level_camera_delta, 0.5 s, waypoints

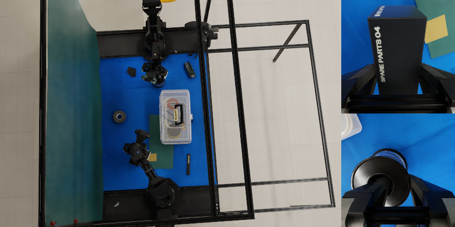R -100 2453 780, -9 97 -25, -95 0 33, 26. L -190 2456 317, 2 100 -2, 93 -2 -36, 49. Camera 2556, 0 98 22, 100 0 0

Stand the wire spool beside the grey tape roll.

R356501449501554500474 L414503584499458500458
